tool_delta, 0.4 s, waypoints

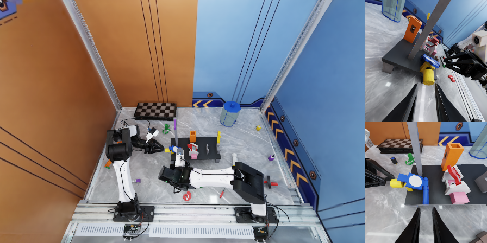R -19 793 376, -1 53 85, 100 0 2, 22. L -134 804 460, 96 24 -13, 3 -56 -82, 33. Camera 897, -1 77 64, 100 1 0

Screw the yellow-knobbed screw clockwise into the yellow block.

R500500500500499499499 L499502502498503497499
